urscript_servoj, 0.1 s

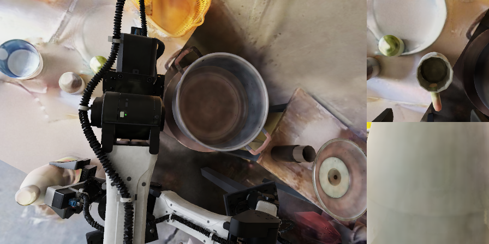R joints 67 129 79 42 -1 0, 241 350 152, 37 92 -14, 93 -38 -1, 82. L joints -14 110 110 -68 0 0, 435 121 215, 37 -8 -93, -24 -97 -1, 74. Camera 331 145 714, -1 -24 -97, -18 -96 24
servoj([1.1767, 2.2516, 1.3730, 0.7347, -0.0088, 0.0078]) # right
rq_move(33) # right
servoj([-0.2465, 1.9245, 1.9251, -1.1820, -0.0049, -0.0024]) # left
rq_move(53) # left

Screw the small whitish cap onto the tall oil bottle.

servoj([1.1759, 2.2652, 1.3759, 0.7205, -0.0013, 0.0113]) # right
rq_move(0) # right
rq_move(50) # left
